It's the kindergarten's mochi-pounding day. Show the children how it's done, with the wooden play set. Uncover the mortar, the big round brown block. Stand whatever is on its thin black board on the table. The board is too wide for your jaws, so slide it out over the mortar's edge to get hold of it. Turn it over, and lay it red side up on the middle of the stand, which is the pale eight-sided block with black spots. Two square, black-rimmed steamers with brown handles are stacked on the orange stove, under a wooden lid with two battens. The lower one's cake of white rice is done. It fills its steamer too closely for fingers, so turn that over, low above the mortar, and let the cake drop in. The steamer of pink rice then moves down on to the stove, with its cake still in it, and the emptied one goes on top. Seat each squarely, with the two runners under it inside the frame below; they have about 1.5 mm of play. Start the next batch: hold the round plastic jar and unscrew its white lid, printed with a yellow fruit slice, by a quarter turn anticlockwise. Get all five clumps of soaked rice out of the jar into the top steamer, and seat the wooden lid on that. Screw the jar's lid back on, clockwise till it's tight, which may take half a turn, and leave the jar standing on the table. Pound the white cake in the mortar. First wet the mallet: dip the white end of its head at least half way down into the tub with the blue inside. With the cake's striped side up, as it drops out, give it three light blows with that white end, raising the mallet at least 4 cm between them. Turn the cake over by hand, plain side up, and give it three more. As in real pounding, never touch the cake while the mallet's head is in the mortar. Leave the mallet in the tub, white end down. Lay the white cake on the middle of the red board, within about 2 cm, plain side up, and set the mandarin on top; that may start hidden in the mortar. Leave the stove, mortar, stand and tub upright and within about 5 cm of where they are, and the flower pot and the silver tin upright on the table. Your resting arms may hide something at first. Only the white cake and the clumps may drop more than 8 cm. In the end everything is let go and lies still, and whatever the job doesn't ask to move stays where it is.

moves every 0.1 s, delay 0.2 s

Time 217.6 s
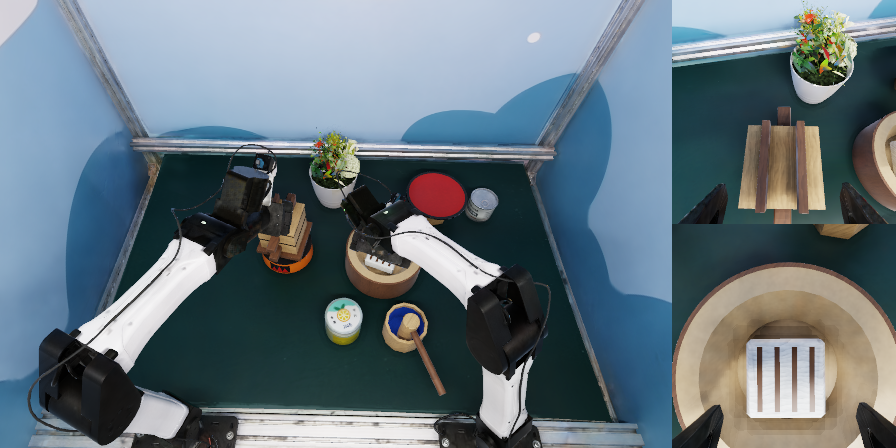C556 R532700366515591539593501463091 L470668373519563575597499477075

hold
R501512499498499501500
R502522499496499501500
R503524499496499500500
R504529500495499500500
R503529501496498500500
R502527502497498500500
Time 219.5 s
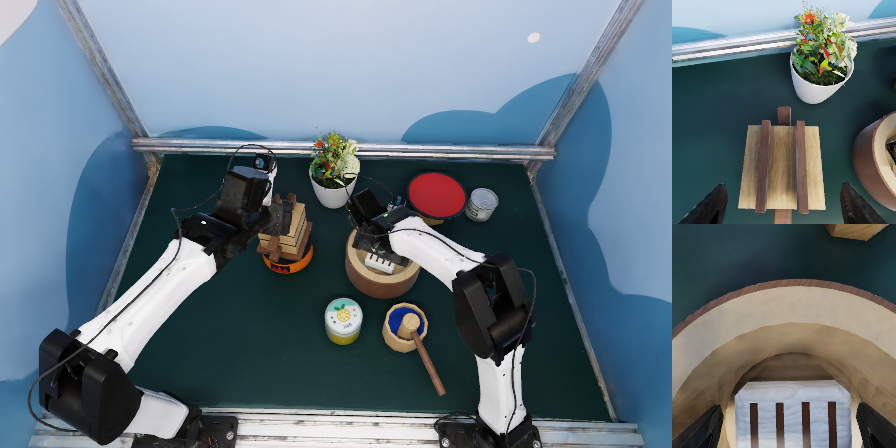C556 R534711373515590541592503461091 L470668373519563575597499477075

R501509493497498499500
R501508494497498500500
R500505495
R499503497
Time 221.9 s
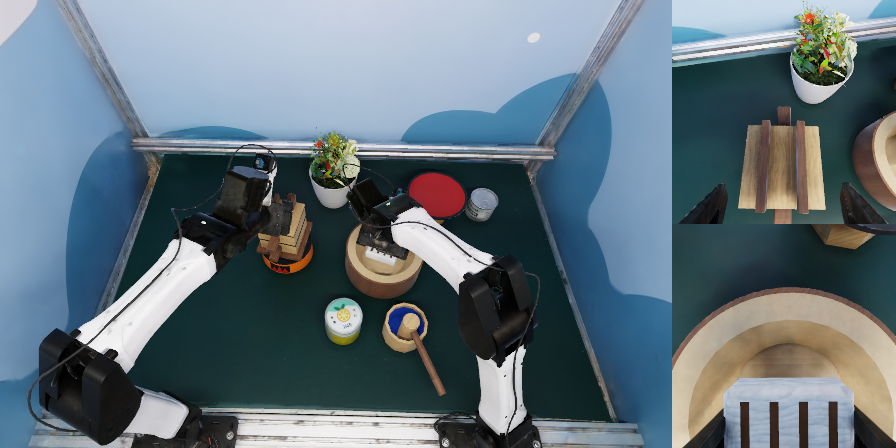C556 R534704372515592537593500463074 L470668373519563575597499477075

R498478503504500502490
R498478503504500502490
R498481503504500502490
R499486501503500502490
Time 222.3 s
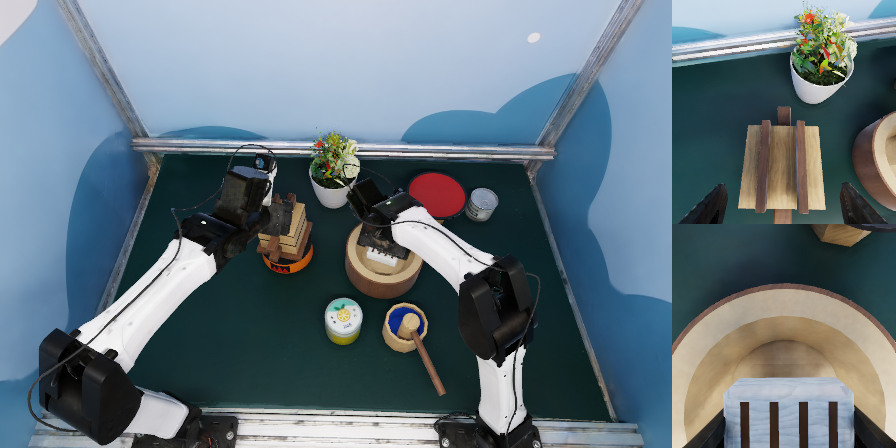C556 R535703371515592536593499463074 L470668373519563575597499477075

R499493501
hold
R500503500
R500503500
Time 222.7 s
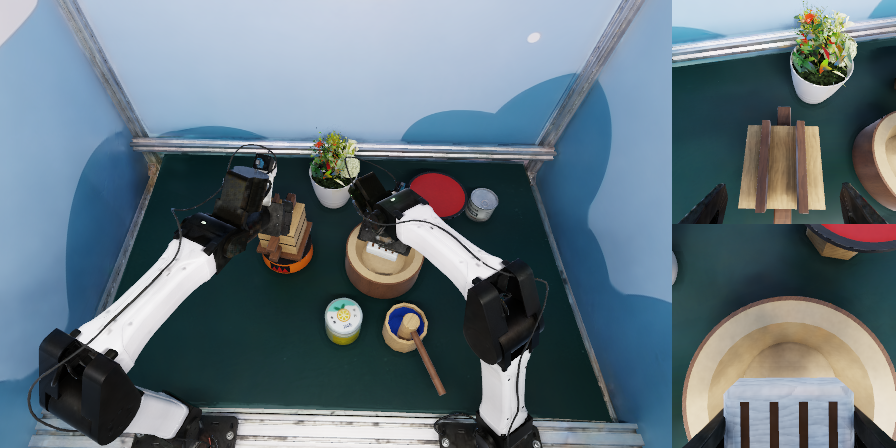C556 R534698372513591539593502463074 L470668373519563575597499477075

R500503500
R500503500
R500503500
R500503500
R500503500
R500503500
R500503500
R500503500
R500503500
R500503500
R500503500
R500503500
R500503500
R500499500498501504490 L504501500500503495519
R500494500497501508490 L508502500500505490519
R499487501496502515490 L517498500502509484510
R498478501496503520490 L523488500505512478500
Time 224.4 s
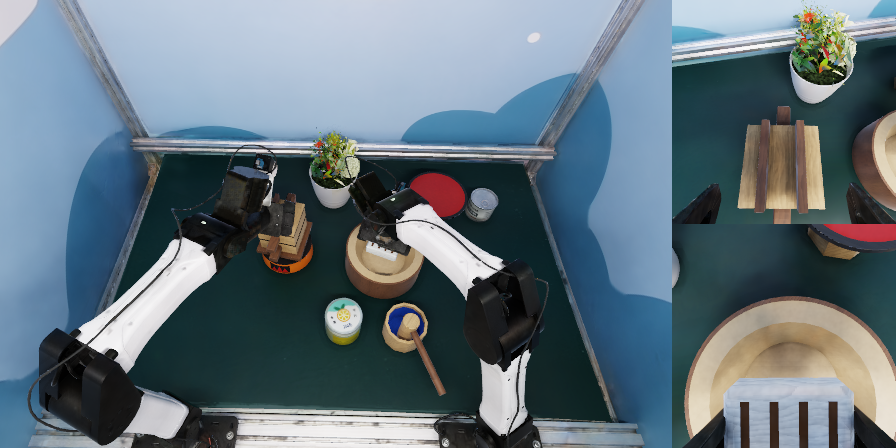C556 R534698372512591539593504463074 L470669372520564574597498476088

R496469500496503524490 L529476501508513474500
R493460500498504527490 L532468500509515472500
R490455500499504529490 L534464500510515471500
R488455499498503530490 L534465500510515470500
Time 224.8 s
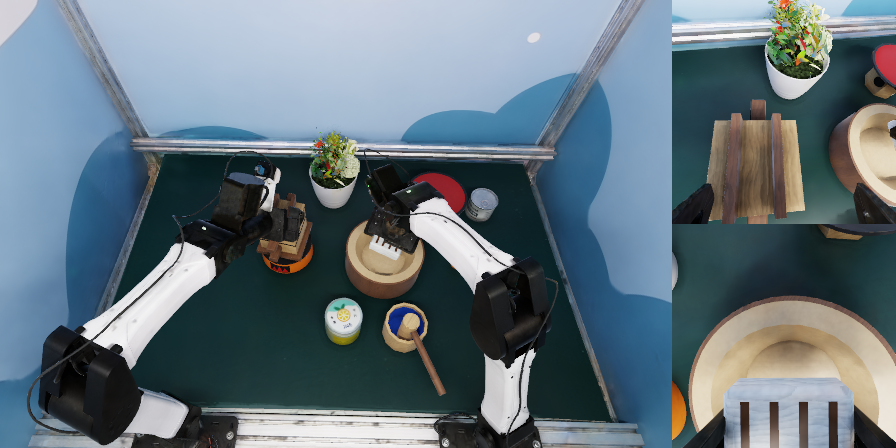C556 R536697373498595533590516459074 L476673372536561570593482469093

R487456500498502530490 L534466498510516470500
R486456502499502530490 L534465497510516470500
R487455501499502530490 L536464496511517470500
R487453500499502531490 L539465494511518470500
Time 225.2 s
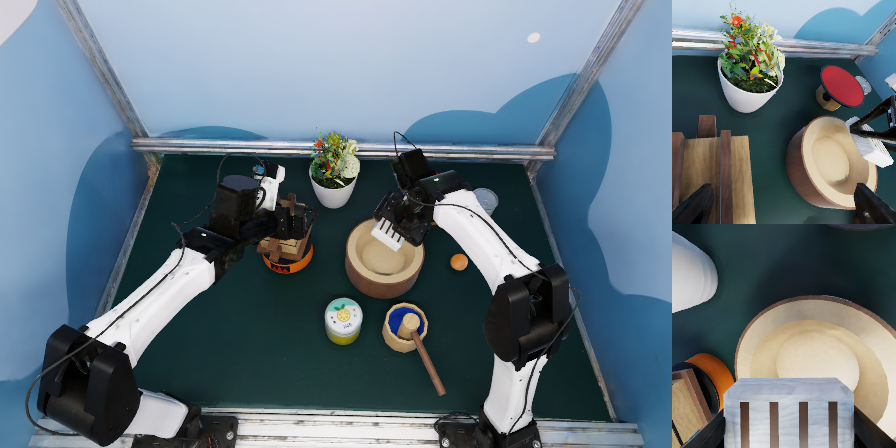C556 R536689374476592531580537453074 L484669371557548567582461458093

R487456498498502531490 L538469494511518471500
R488459496497502530490 L536474494510518471500
R487458496497502531490 L534475493510517471500
R487458496498502531490 L533474492511517471500
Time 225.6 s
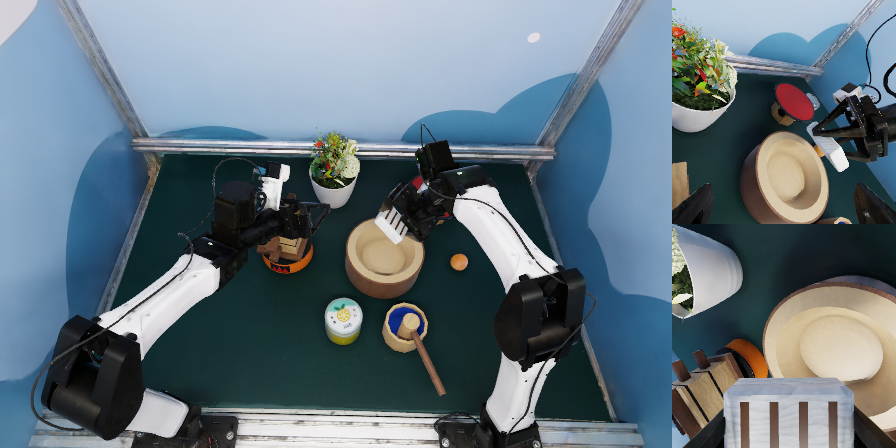C556 R536683375456585529566552446074 L493665370575527560563444447093

R487457496498502531490 L532471491512517471500
R487457497498501531490 L530469490513517471500
R487455498498501532490 L529463490514517471500
R488455497498501532490 L527458490516516470500
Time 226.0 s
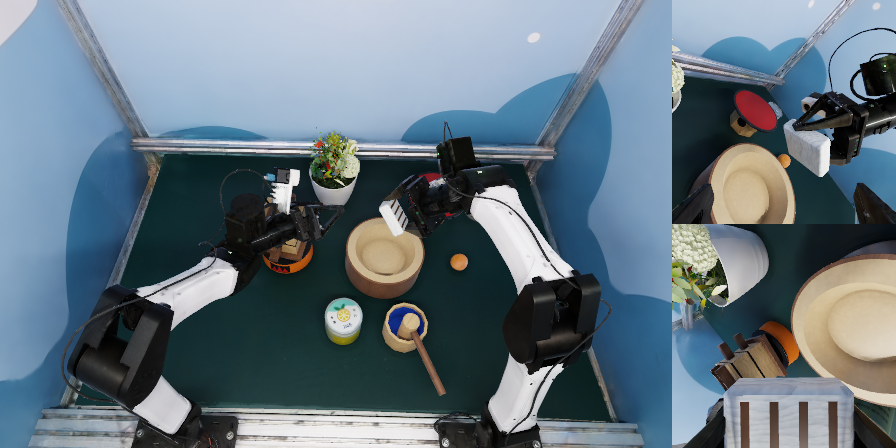C556 R536676375437573529547565440074 L503666370586506551541431439093

R489453496499501531490 L528456493515513473500
R489452496500500529490 L527452496515510476500
R489455496502499525490 L521451496514507481500
R490457496502499523490 L515457497512505486500
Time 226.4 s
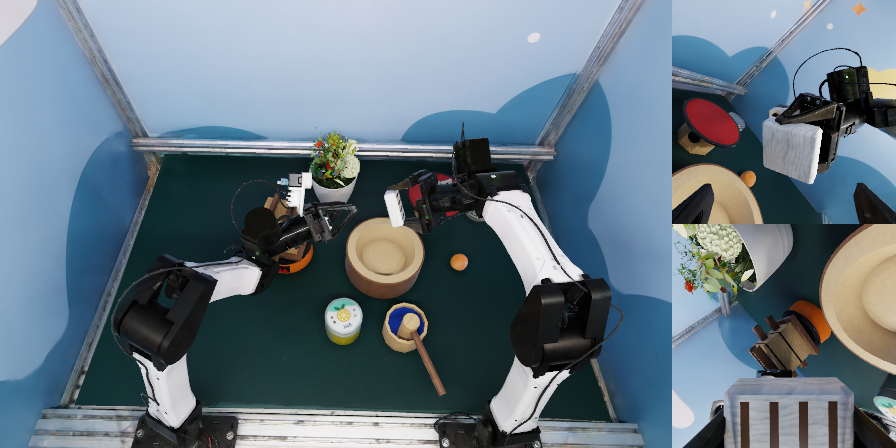C556 R535670376423556530526571434074 L512665370590483540516427434093

R492460496502498521490 L511466500508502490500
R493462496502498519490 L510474503506501493500
R494464496503498516490 L509480504505500495500
R495467495504498514490 L508484503504500496500
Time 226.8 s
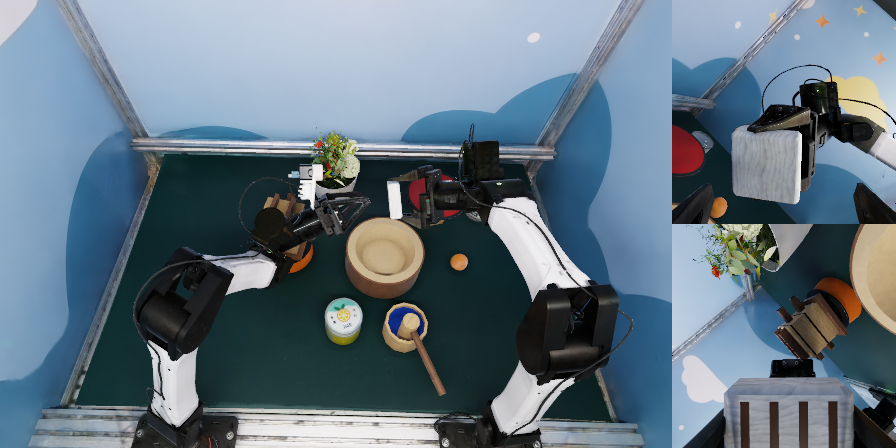C556 R534664376415542532510572432074 L518656370589470533504430428093

R495467494504498513490 L504487503504500497500
R496468495505497512490 L502489503503500497500
R497468495505497512490 L500489503503499497500
R497469494505497511490 L500489502503499498500
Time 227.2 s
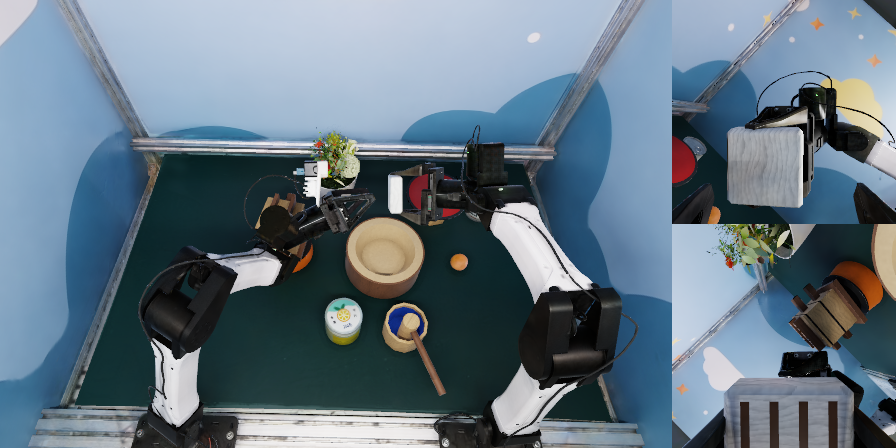C556 R533661377412534533501572431074 L521654370589468532502431428093

R497473493505497509490 L500489502504499498500
R497474493505497507490 L500489501504500498500
R497477493506497505490 L500490501503500498500
R497479493505496504490 L500493500
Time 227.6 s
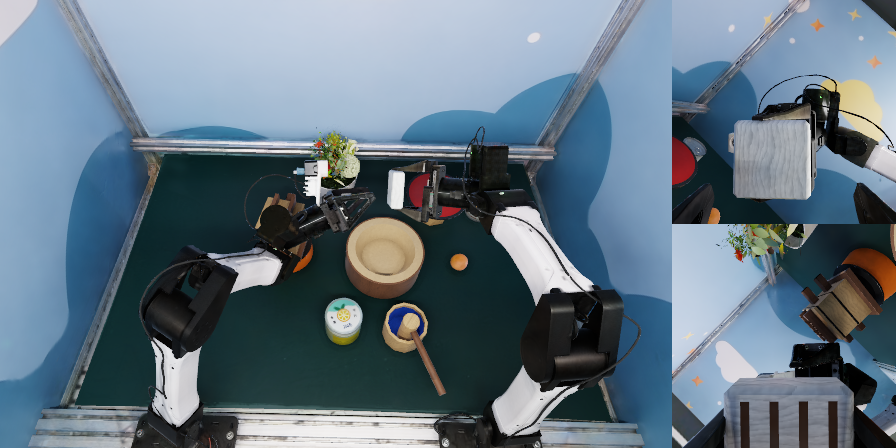C556 R533658377410528534495571430074 L521654370589468533501431427093

R497481492505496504490 L500497500
R497481492505496503490
R498483493505497503490
R499487495504498502490
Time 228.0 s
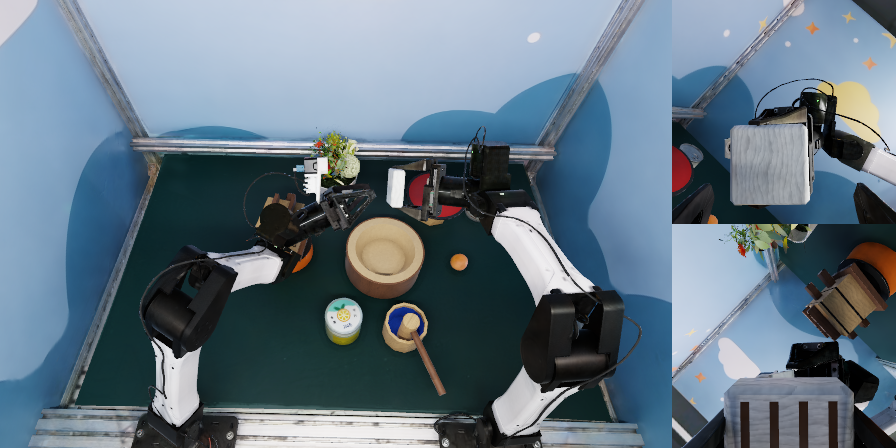C556 R533656377409526534494572431074 L521652370588466532501433426093

R499493498503499501490
hold
R500504502
R500504502
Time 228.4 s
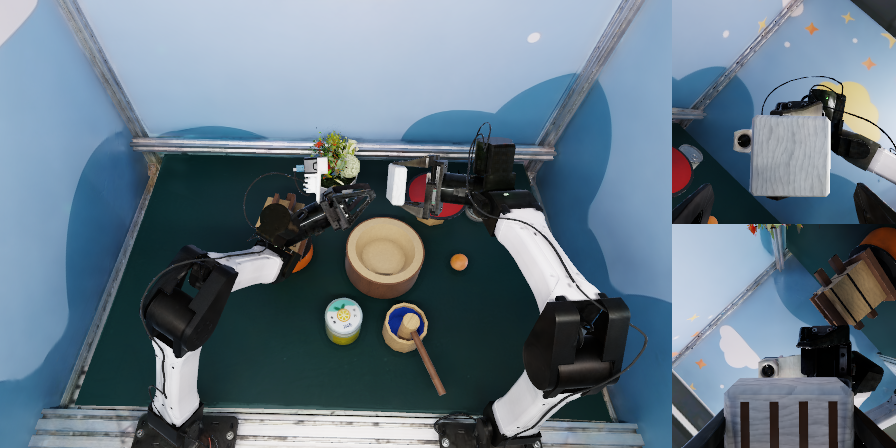C556 R532651375408522533494575434074 L521652370588465532501433426093

R500504502
R500504501
R500504501
R500504501
R500504501
R500503502
R500503502
R500502502
R500502502
R500502501
R500502502
R501503502
R500502501
R500502501 L504497501501499500500
R500502501 L509493501
L517490504501498501500
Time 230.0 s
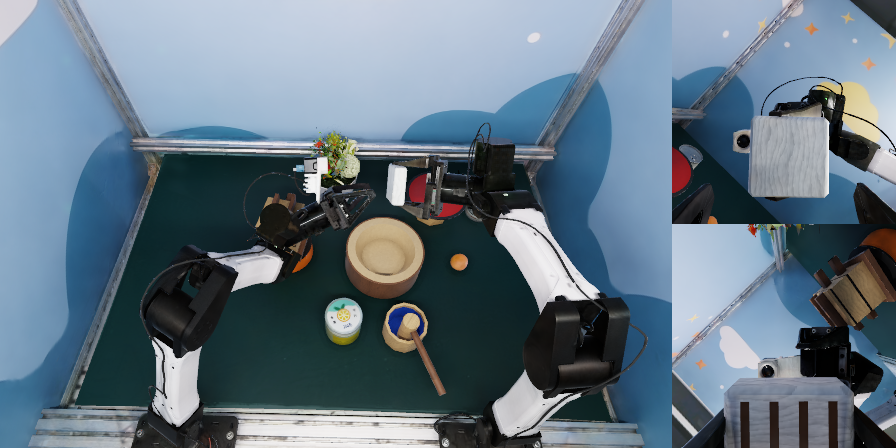C556 R532652375408522533494575434074 L521651370588465532500433426093

L521492507
L516499508499498503500
L514505510498498503500
L512508511497498504500
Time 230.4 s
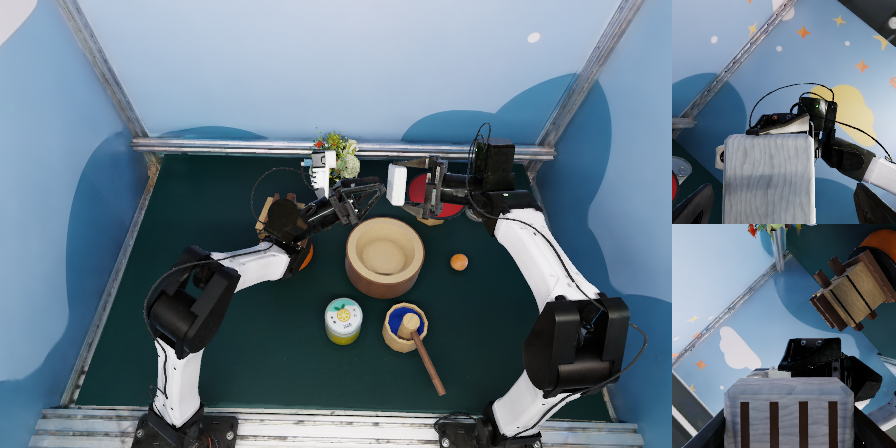C556 R532652376408522533494575434074 L526646370587462530499435424093

L512506511498498503500
L510504509498498503500
L509504505499499503500
L508504505499499503500
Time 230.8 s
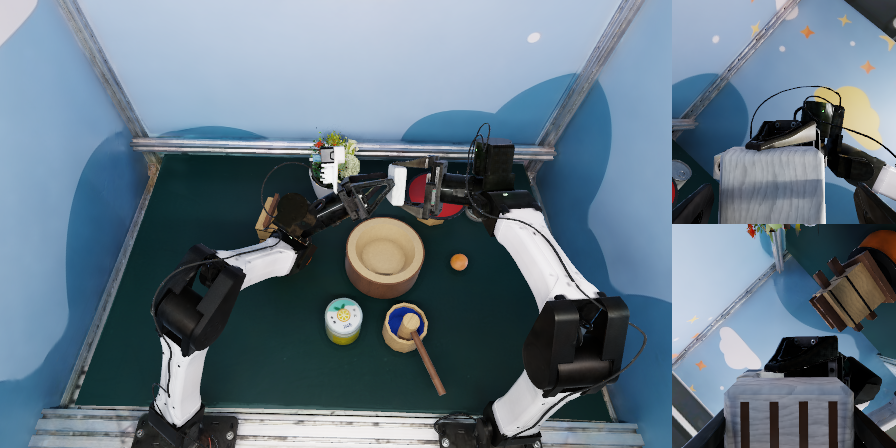C556 R532652376408522533494575434074 L530645373587463532500435424093

L508504506499499503500
L508504506
L508505505
L506506504
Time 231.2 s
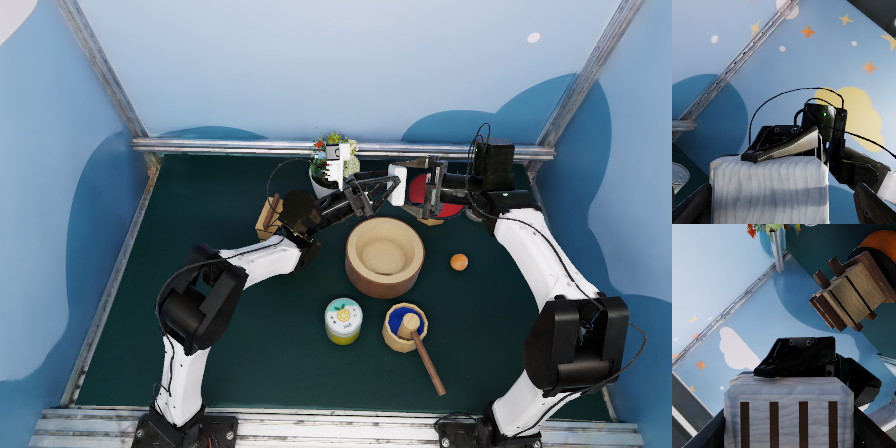C556 R532652376408522533494575434074 L532644373587463532500435424093

L503507503
L502506503
L501505503
L501505502
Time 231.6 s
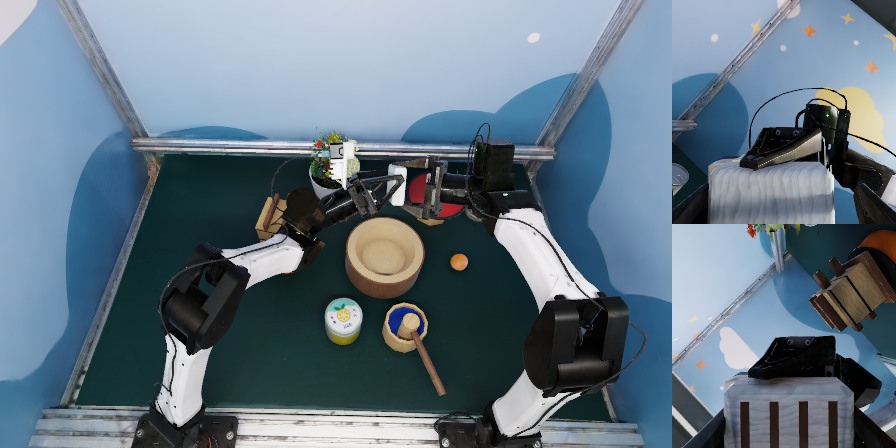C556 R532652376408522533494575434074 L534644374588464532500434425093

L501504502
L500503501
L500502501
hold
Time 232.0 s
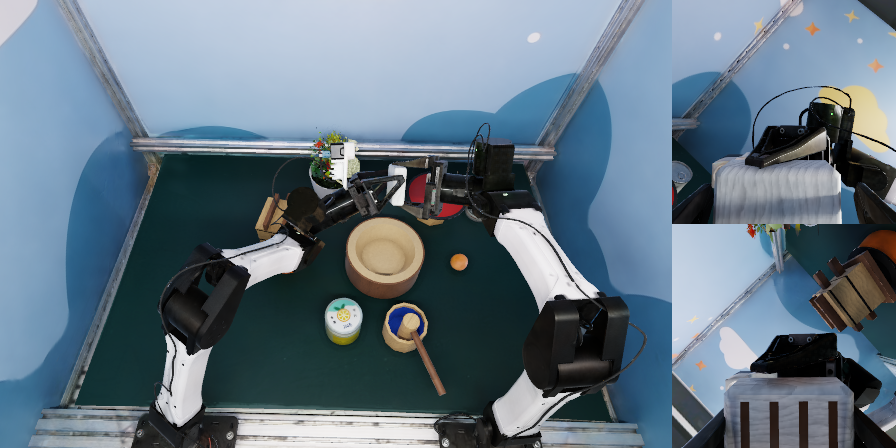C556 R532652376408522533494575434074 L534645374588465533502434425093

hold
L500500500500500500460
L500499500500500499460
L500499499500500499460
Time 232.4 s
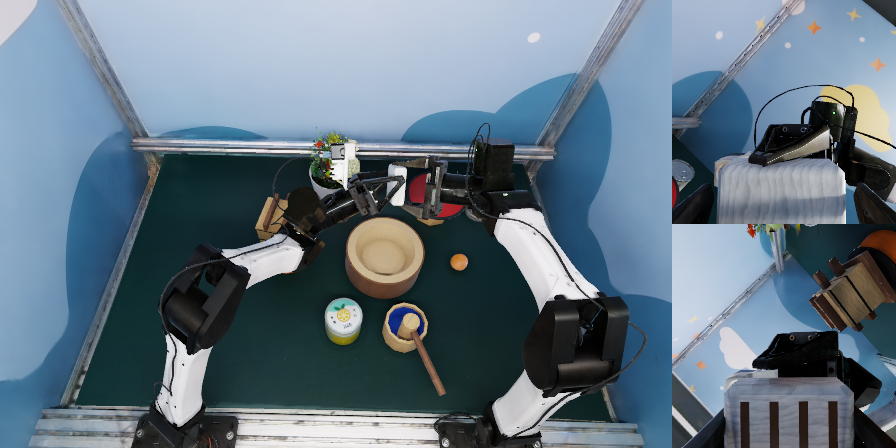C556 R532652376408522533494575434074 L534646375588466533503434425084

L500499500500500499460
L500499500500500499460
L499499500500500499460
hold
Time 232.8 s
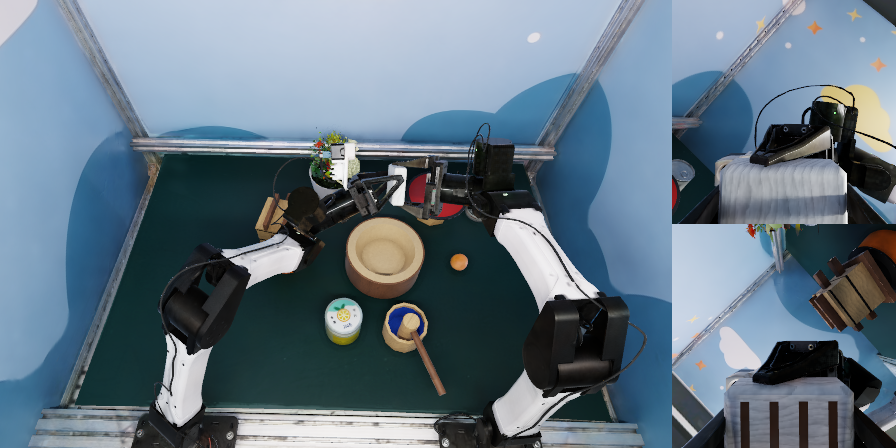C556 R532652376408522533494575434074 L534646375588466533503434425074

hold
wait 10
R500499500500500500522
R500499500500500500522
R500499500500500500519
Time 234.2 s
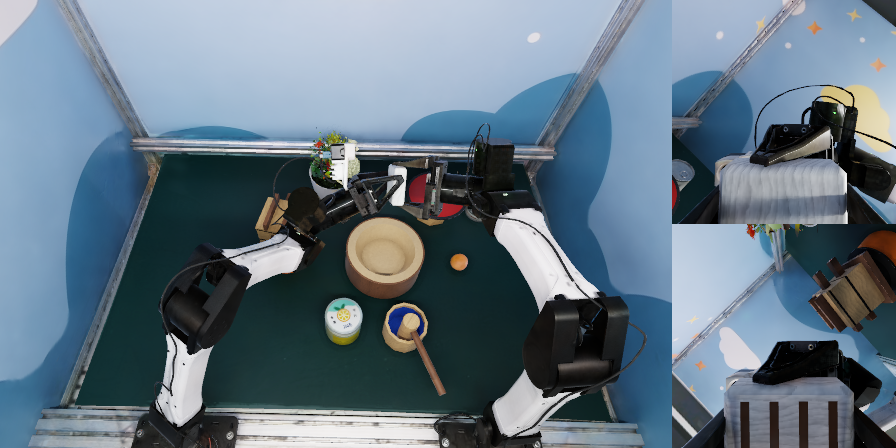C556 R532652376408522533494575434074 L534646375588466533502434425074

hold
hold
hold
hold
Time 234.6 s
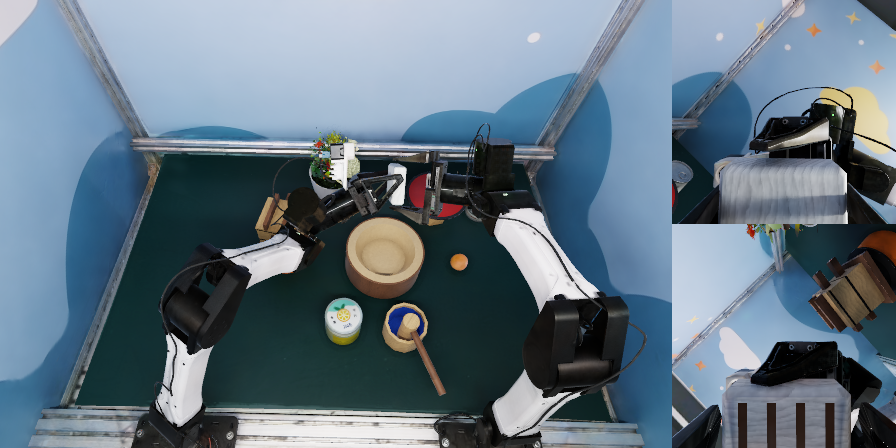C556 R532652376408522533494575434094 L534646375588465533502433426074

hold
R510493497
R521487493
R533486487501499499500 L498508499500501506490
R539486480502498499500 L496516498500501511490
R529489477502496499500 L497518497499501512490
R519495470505494494500 L497523496498501517490
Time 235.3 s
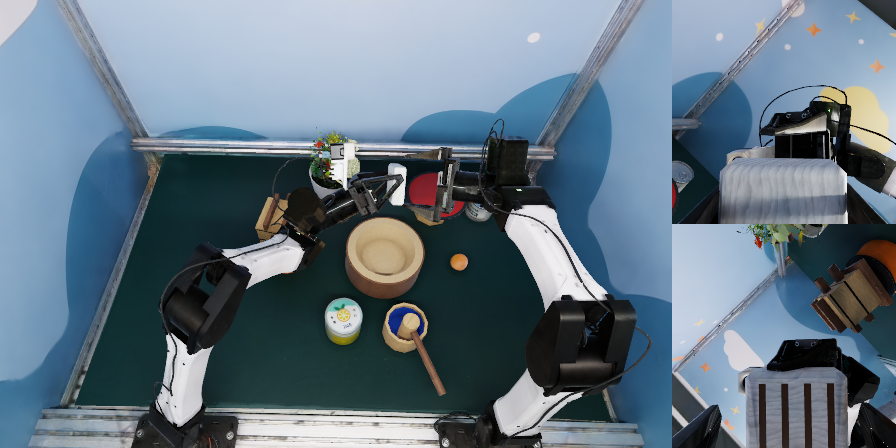C556 R540651376409523535493575434094 L534646375588466533503434425074

R512501465508492489500 L497520495499500521490
R503510457510489485500 L501512491501501523490
R499518452510488483500 L504505487503502523490
R498517460508490486500 L504500487504503518490
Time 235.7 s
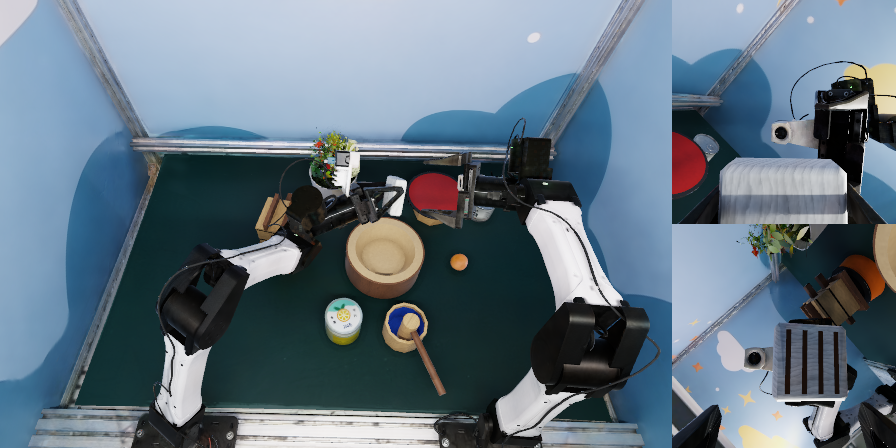C556 R547651371410529533501577436094 L535657375592482534514433427074

R500519460509491484500 L503505491503502520490
R501522460510490482500 L502508494502500522490
R501525456512489479460 L502514494501500525490
R502524455513488478460 L501518493501500527490
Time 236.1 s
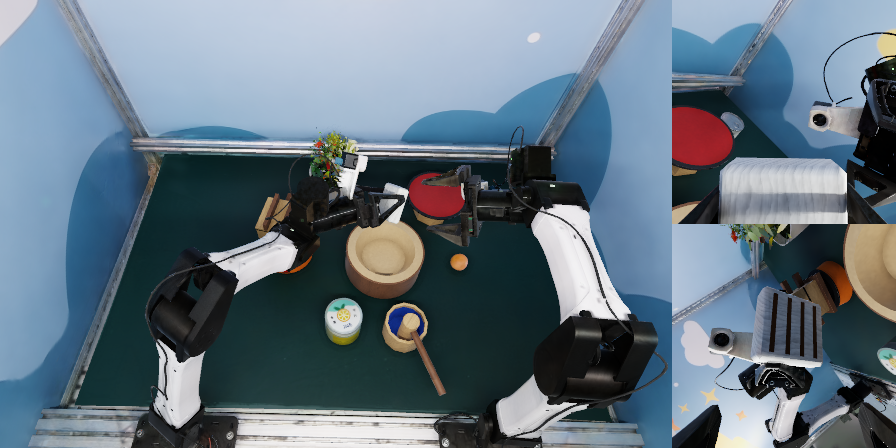C556 R548655362413539529518582445094 L535663375594502535528437427074

R503525455514488478476 L500519492501500528490
R504526457514489478500 L498520492501500528490
R504526460514489477500 L497521492500500529490
R505525464515489477500 L497525492500500529490
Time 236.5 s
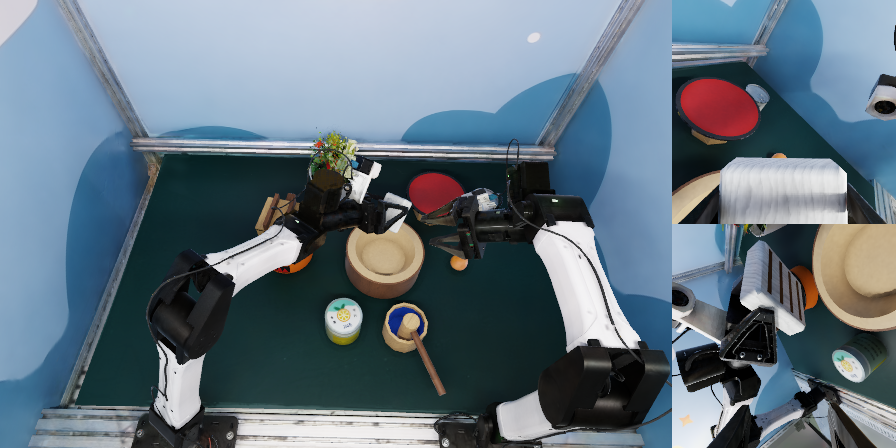C556 R548660350419552527540582460052 L537672375590526535544447427074

R506525465516489477500 L497530493499500530490
R507527464515490477500 L496540494497500531490
R507527465515490477500 L494548494495499532490
R507525467515490477500 L492549493494499533490
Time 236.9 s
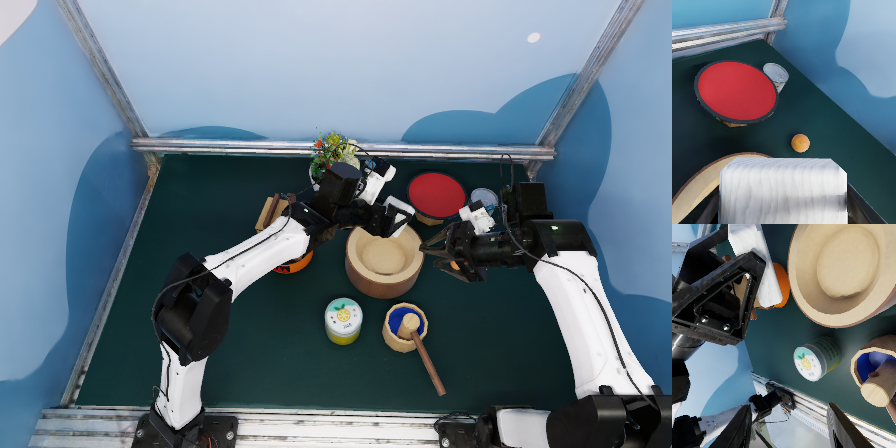C556 R548665339429565527561576478051 L538675374581545537555462426074

R508525469515491477500 L491545492495499533490
R509526470515491477500 L491540491495499532490
R510526471515492477500 L490540490496499530490
R510525472515492477500 L488540490495499529490
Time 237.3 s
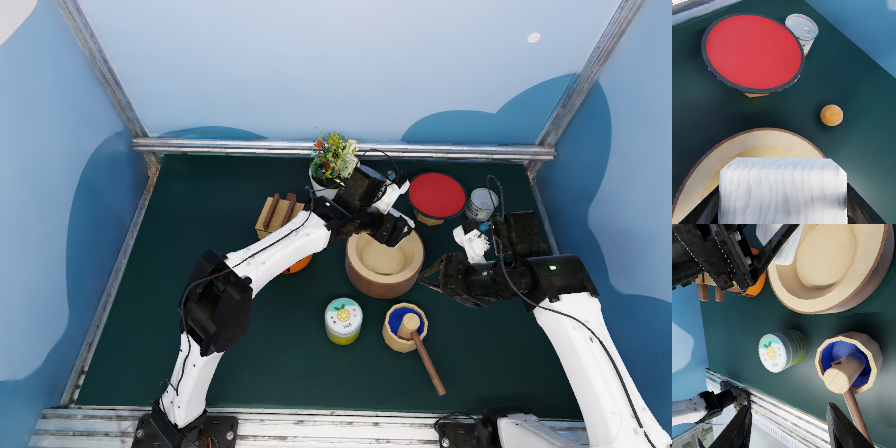C556 R548671328441574530577563496051 L539687374564567537565479427074

R511525473515493477500 L486546491495499525490
R511525474515494477500 L486549492495499521490
R514527473515495476500 L485549492495499515490
R516528473514495476500 L488545494496499510490
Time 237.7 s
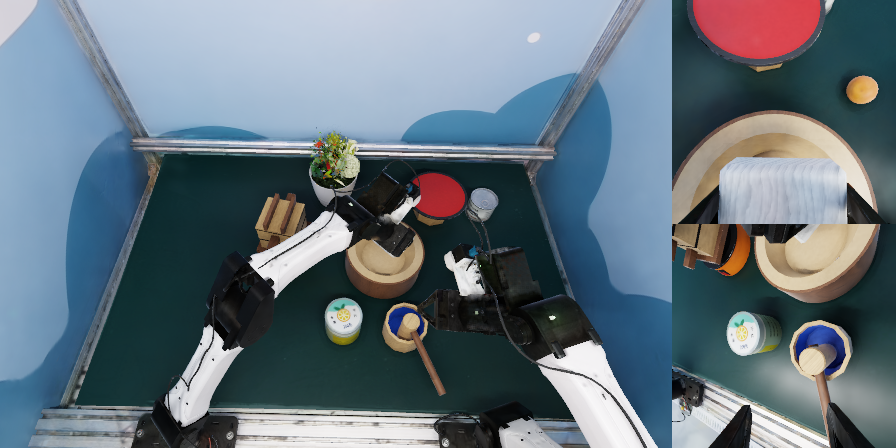C556 R548676317453580536588545515051 L540698372548580537568493427074

R516527476514497477500 L491538494497499506490
R516525480514500478500 L494532496498500504490
R516520490510504483500 L497523497499500503490
R516522500508507487500 L498515497
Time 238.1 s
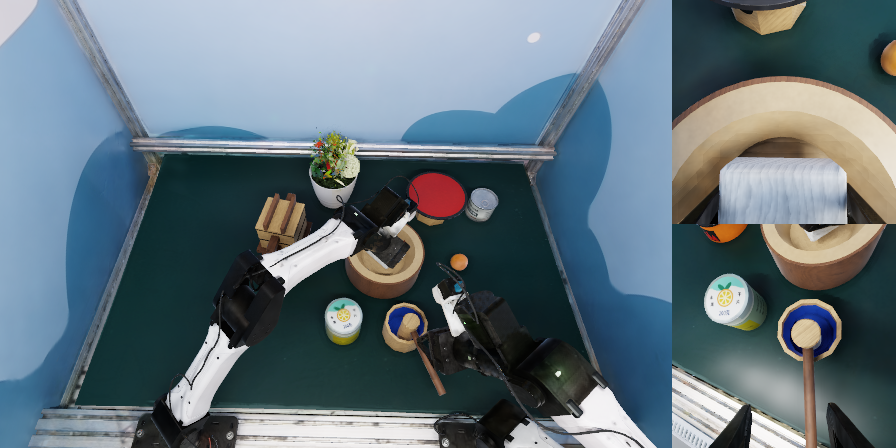C556 R548682305463582543591523535051 L537710372540584535569498427074

R515522507508509490500 L497511496
R509523504507505491500 L497510495497500503490
R505517504506504494500 L496511493497500503490
R504512508506505497500 L495511493497500503490
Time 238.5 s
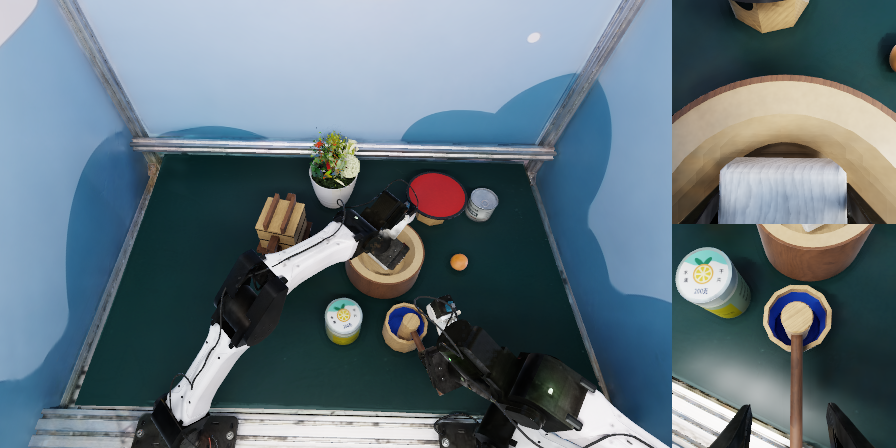C556 R549688302473584548592508538051 L538712372541584537569499427074

R503512510505505498500 L495510493497500503490
R503513509504504498500 L496508495497500502490
R502513508503503498500 L497504497
R502513508503503498500 L497503498
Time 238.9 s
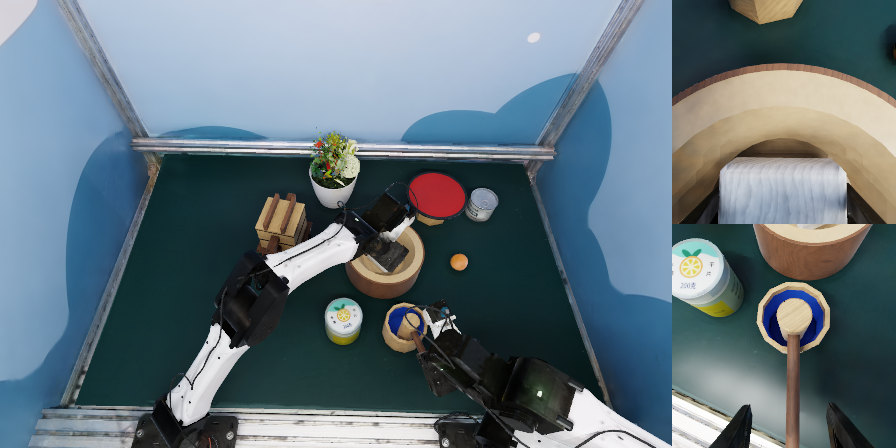C556 R549691303476583551593504537051 L537713371540585536569499427074

R502513508502503498500 L498503498
R503511507502503498500 L498503498
R504509506502502497500 L498503498
R503508504502502498500 L498503498
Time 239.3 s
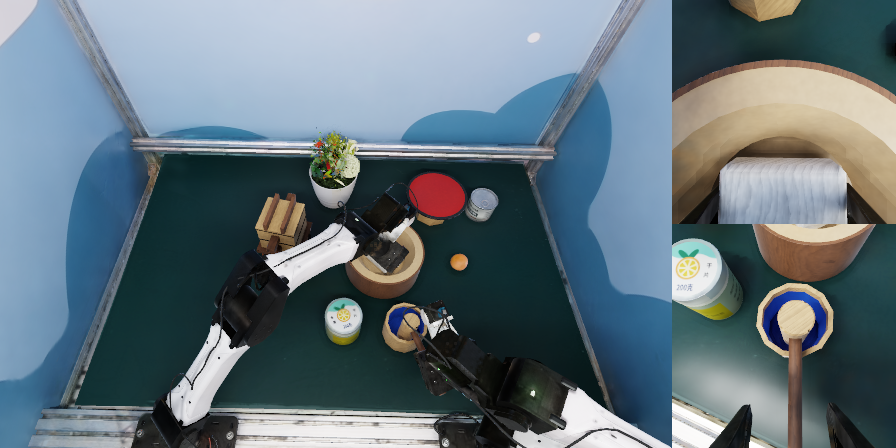C556 R549693304475582552593505537051 L537714371539585536569499427074

R504508503502502497500 L498502498
R505509503501502497500 L498503498
R506508503501502497500 L499502498
R505506503501502498500 L499502498
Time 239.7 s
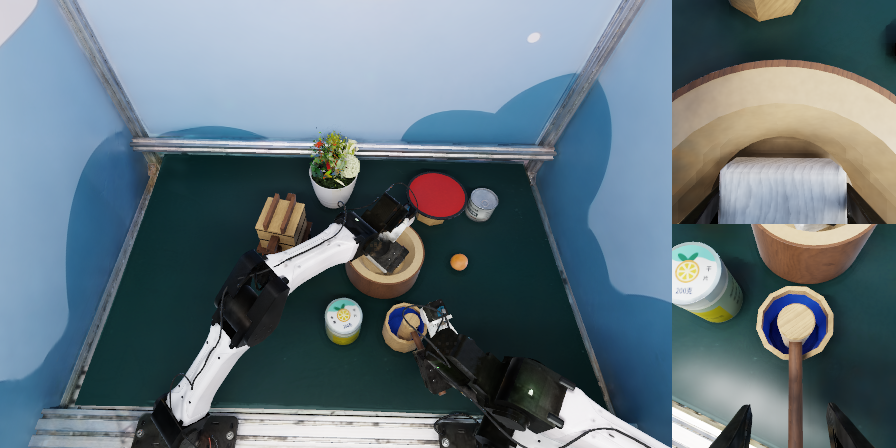C556 R548693304475582552593505537051 L537714371539585536569499427074

R503503502 L499502498
R501501502 L498502498
L498502498
L498502499
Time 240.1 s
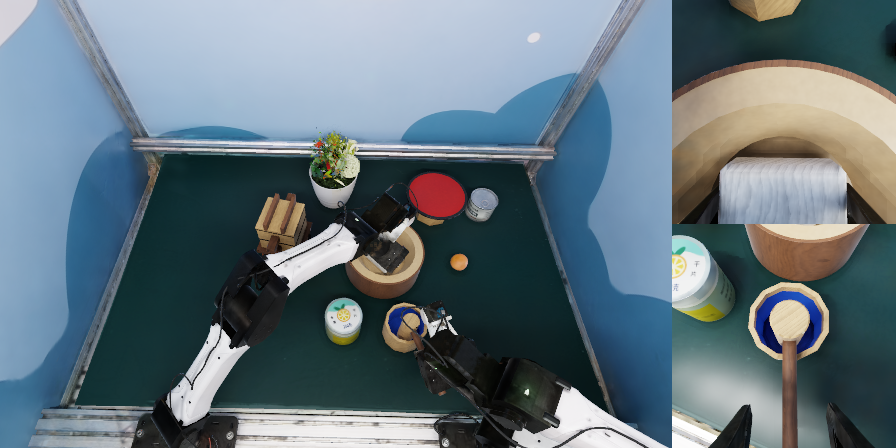C556 R549695305478582553593502535051 L537714371539585536569499427074

L498502499
L498502499
L499502498
L499502498
L499502498
L498502499
L498502499
L498502499
L499502498
L499502498
L499502499
L498502499
R498507502499499500500 L499501499500500501514
R495514505 L499501499500500501513
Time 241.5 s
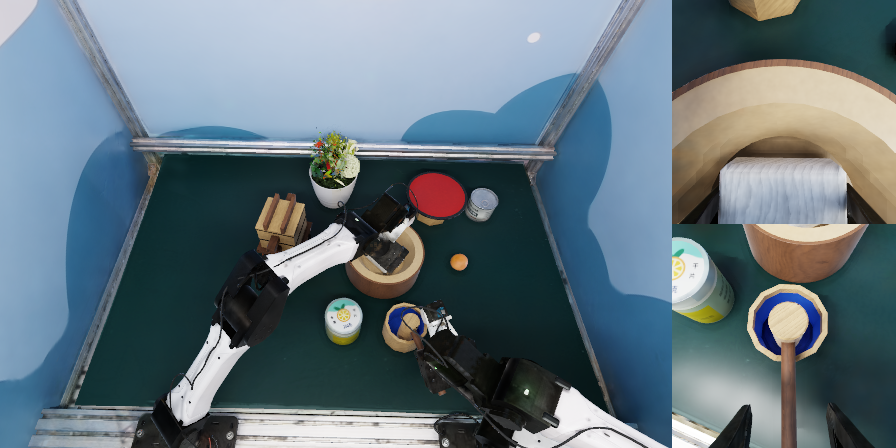C556 R549695305478582553594502535051 L537714371539585535569499427074

R492524512 L500501499500500501512
R487528518 L503498504
R487524519 L501483503501500497500
R485516518502497503500 L497468504501500496500
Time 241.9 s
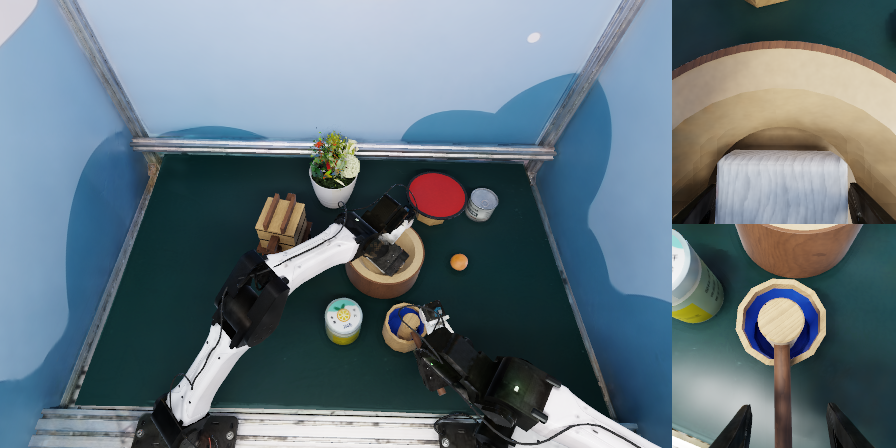C556 R550701307481583553594500533051 L536715370537587534568499427085

R484506514504496504500 L497463503501500496500
R486500509503497504500 L491454497501500496500
R490498505502497504500 L486444493502499496500
R493497503501498503500 L488444495504499495500
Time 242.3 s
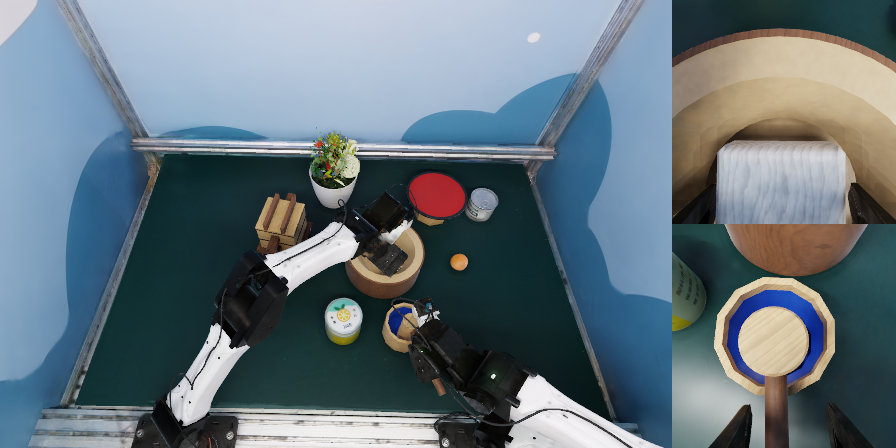C556 R549707312482583553594499533051 L535714368535588531568498427085

R494499501500498502500 L484439495506499493500
R495500499 L483438495509498490500
R495500499 L484443496509498490500
R496500499 L482445496510498489500
